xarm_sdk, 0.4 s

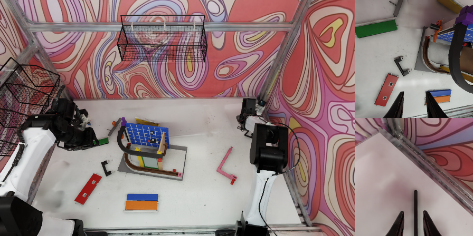R 525 -462 51, 51 -50 -70, -69 -72 0, 23. L 302 266 207, 30 -21 -93, 5 -97 24, 28. Camera -120 -59 872, 64 -1 -77, -1 -100 0
right.set_servo_cartesian([525.0, -462.4, 51.5, 179.8, -45.6, -43.8])
right.set_gripper_position(227)
left.set_servo_cartesian([301.7, 266.1, 207.3, 165.7, -16.1, 6.9])
left.set_gripper_position(278)

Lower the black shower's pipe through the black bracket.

right.set_servo_cartesian([523.9, -462.1, 49.9, 179.6, -45.5, -43.7])
right.set_gripper_position(232)
left.set_servo_cartesian([286.1, 264.2, 219.4, 168.0, -15.9, 3.2])
left.set_gripper_position(280)
